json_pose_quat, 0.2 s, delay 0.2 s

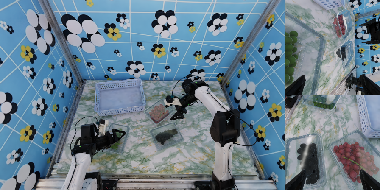R 373 -89 139, -20 69 -70, 98 20 -8, 94. L 226 197 121, 47 -74 -49, 2 -54 84, 91. Camera -95 73 900, 62 0 -79, 1 -100 1
{"right": {"position": [0.373, -0.089, 0.139], "rotation": [0.323, -0.597, -0.703, -0.214], "gripper": 0.094}, "left": {"position": [0.226, 0.197, 0.121], "rotation": [0.462, 0.853, 0.125, 0.209], "gripper": 0.091}}

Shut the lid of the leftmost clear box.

{"right": {"gripper": 0.095}, "left": {"position": [0.217, 0.209, 0.172], "rotation": [0.458, 0.857, 0.130, 0.197], "gripper": 0.094}}
